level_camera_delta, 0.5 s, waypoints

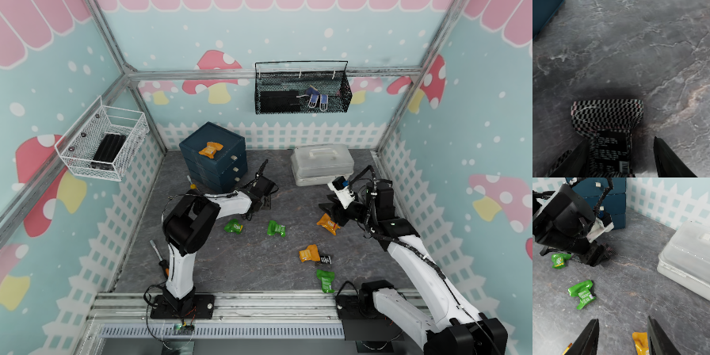R 204 645 413, -62 49 62, 71 1 71, 44. L -30 830 543, 5 80 59, 100 -1 -8, 58. Camera 859, 0 78 63, 100 0 0

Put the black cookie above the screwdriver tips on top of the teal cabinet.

R500500500500498500501 L494515500498499502492
